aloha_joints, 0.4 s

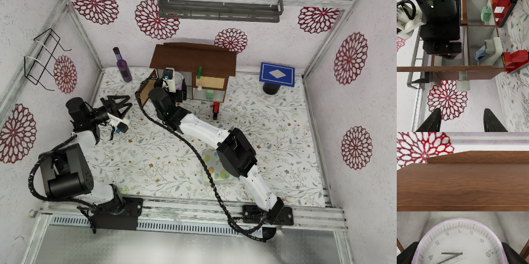R joints 52 134 112 5 56 14, 476 106 234, 99 -6 -12, -7 -100 -2, 81. L joints 22 86 39 34 70 103, 373 282 214, 65 -75 -7, -4 6 -100, 45. Camera -122 -21 935, 46 1 -89, 5 -100 1
[0.382, 1.509, 0.683, 0.590, 1.217, 1.794, 0.48, 0.915, 2.336, 1.959, 0.083, 0.973, 0.251, 0.87]

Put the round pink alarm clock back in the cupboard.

[0.382, 1.509, 0.683, 0.590, 1.217, 1.794, 0.49, 0.908, 2.342, 1.963, 0.085, 0.960, 0.241, 0.74]
